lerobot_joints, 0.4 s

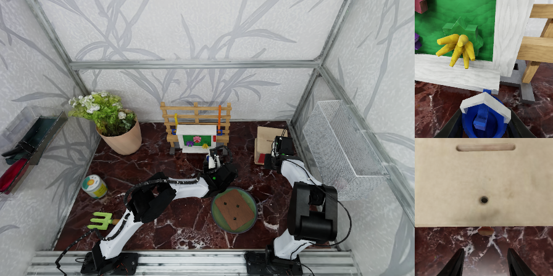R joints -8 93 57 -21 0 1, 398 -364 92, 54 -9 -84, -17 -99 0, 47. L joints -56 138 94 4 -62 -37, 426 -77 75, 94 18 -30, 19 -98 -1, 45. Camera -111 -71 898, 63 1 -78, 0 -100 -1
{"right_j1.pos": -7.6, "right_j2.pos": 93.2, "right_j3.pos": 56.7, "right_j4.pos": -21.2, "right_j5.pos": 0.2, "right_j6.pos": 1.0, "right_grip.pos": 51, "left_j1.pos": -56.1, "left_j2.pos": 138.3, "left_j3.pos": 93.8, "left_j4.pos": 3.6, "left_j5.pos": -62.0, "left_j6.pos": -37.2, "left_grip.pos": 49}

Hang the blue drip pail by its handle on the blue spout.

{"right_j1.pos": -7.6, "right_j2.pos": 93.2, "right_j3.pos": 56.7, "right_j4.pos": -21.2, "right_j5.pos": 0.2, "right_j6.pos": 1.0, "right_grip.pos": 51, "left_j1.pos": -56.2, "left_j2.pos": 138.6, "left_j3.pos": 92.6, "left_j4.pos": 5.2, "left_j5.pos": -62.1, "left_j6.pos": -36.9, "left_grip.pos": 0}
